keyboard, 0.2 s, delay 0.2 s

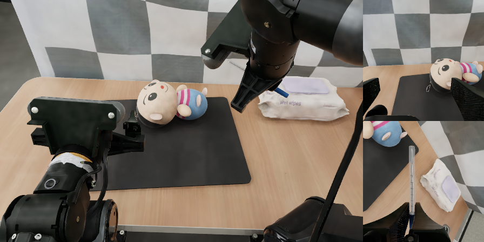R 150 262 376, 24 81 53, 60 -55 58, 7. L -137 314 338, 1 21 98, 100 6 -2, 100. Camera 467, 1 69 72, 100 -1 0

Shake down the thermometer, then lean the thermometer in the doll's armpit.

R> d12 r8 w1 q5 l7 x7
